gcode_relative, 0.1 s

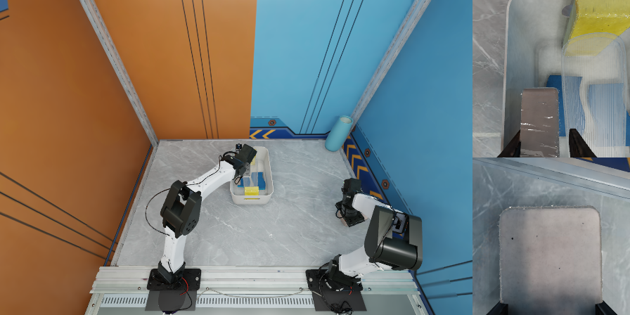R 248 -449 16, 9 -40 -91, -97 -26 2, 59. L 438 57 118, 57 0 -82, 0 -100 0, 38. Camera -113 56 881, 64 1 -77, 1 -100 -1

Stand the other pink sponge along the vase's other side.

T1 G91 G1 X2.2 Y3.4 Z10.2 A-0.1 B-1.6 C2.4 S55.4
T2 G91 G1 X-0.4 Y-0.2 Z3.2 A0.0 B0.0 C0.0 S38.3
